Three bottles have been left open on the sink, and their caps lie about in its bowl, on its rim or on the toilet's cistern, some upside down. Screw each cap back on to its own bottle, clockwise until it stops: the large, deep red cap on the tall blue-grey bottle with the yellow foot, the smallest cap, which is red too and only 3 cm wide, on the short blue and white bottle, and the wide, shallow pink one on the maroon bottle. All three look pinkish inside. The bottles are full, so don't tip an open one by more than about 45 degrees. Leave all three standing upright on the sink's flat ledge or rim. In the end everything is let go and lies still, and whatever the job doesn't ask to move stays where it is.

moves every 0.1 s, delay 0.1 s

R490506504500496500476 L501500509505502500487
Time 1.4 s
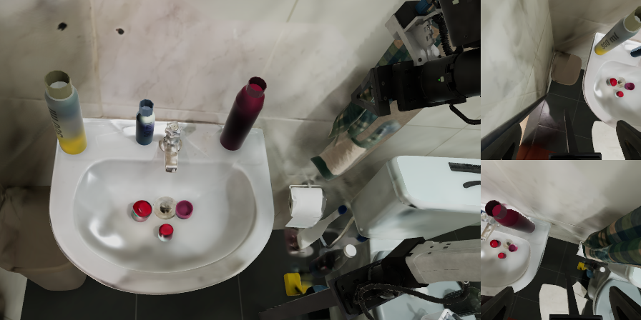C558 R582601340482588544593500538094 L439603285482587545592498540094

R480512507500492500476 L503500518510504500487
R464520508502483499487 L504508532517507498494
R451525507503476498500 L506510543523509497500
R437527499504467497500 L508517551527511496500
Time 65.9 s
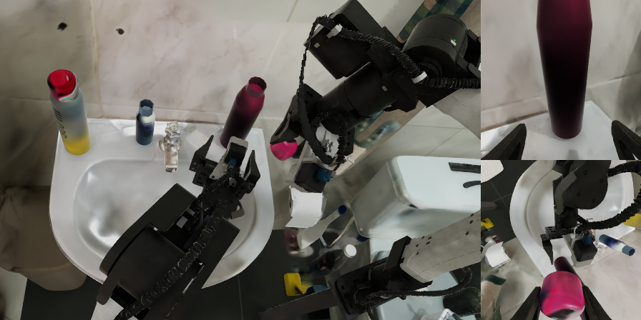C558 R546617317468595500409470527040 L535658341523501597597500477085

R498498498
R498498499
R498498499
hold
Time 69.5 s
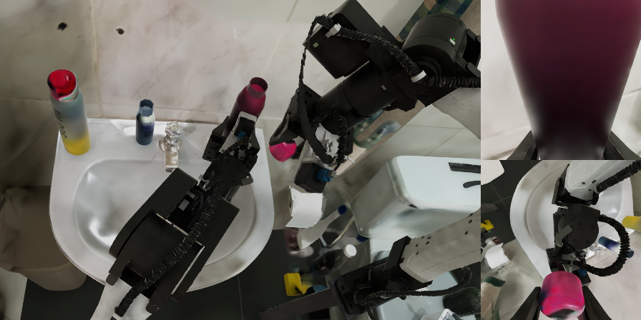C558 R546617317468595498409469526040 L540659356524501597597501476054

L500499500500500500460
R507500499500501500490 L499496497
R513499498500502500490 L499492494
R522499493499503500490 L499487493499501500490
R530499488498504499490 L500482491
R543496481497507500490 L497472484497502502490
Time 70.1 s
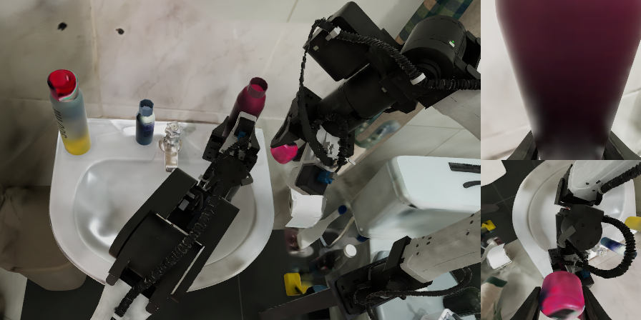C558 R547618315469595498408470527040 L540659356524501597597501476054

R552494477496509501490 L494462479497504502490
R546494483495513501490 L491458466497507502490
R534493491494515502490 L489454458499509502490
R508497508495515503490 L486453452503510501490
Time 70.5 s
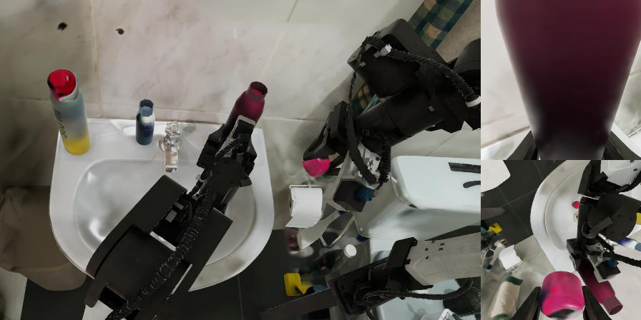C558 R560615311467594499411469533040 L537659348527514595596504472054

R490501521495514503490 L485452451507511499490
R472507529494512501490 L489472457509512501490
R459511536494510501490 L493493462509512503490
R458517534494507499490 L503504473511512504490
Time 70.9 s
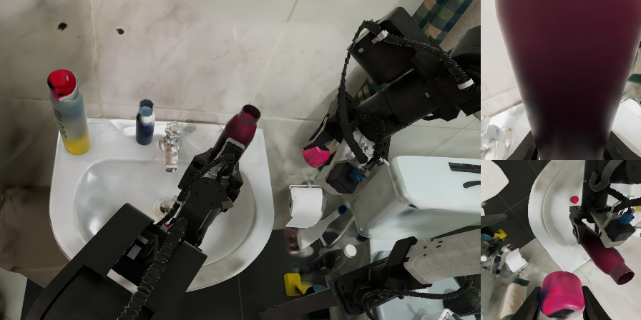C558 R557616316468595498414472543040 L531660331535525590592508462054

R461519530495506498490 L510506482513513504490
R472516522497505498490 L513504493514511502490
R480513515498504498490 L513499498514509500490
R490505509499504500490 L511482502515506497490
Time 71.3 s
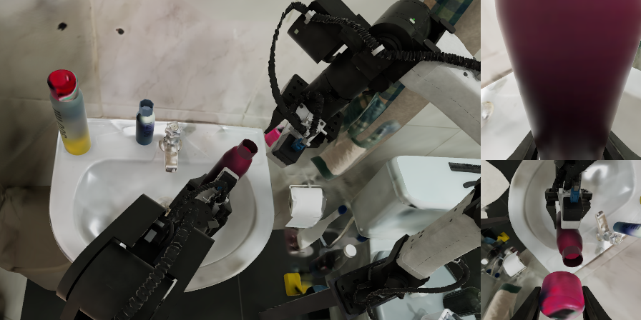C558 R546624325474596493414480547040 L531675324542533585586516452054

R495500506500504501490 L510468505516504494490
R498498504500503501490 L509458508517502492490
R498498504501503501490 L509457508516502492490
R499498504500503501490 L508461507514501492490
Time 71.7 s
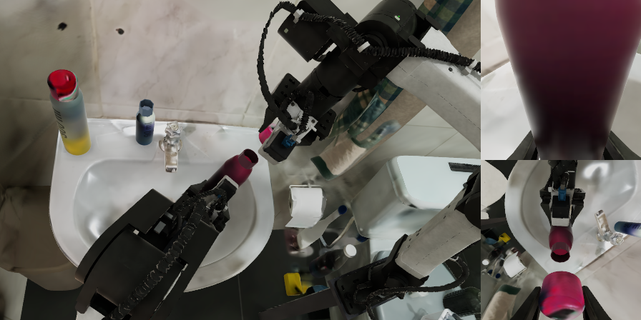C558 R544625326474596493414481548040 L531678323544533584584519449054

R499499503500503501490 L507463506513501492490
R499499503 L507465506513501493490
R499499502 L505468506511501493490
R499499502 L504473505509500495490
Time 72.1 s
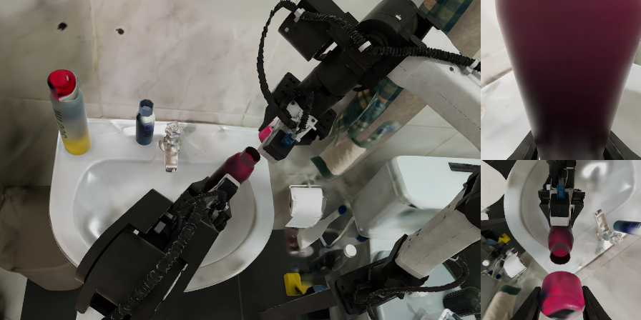C558 R544625326474596493415481549040 L532675324545528585584519449054

R498499502 L503478504507500496490
R498499502 L502483503505500497490
R499500501 L501486502504500498490
L501490502503500498490
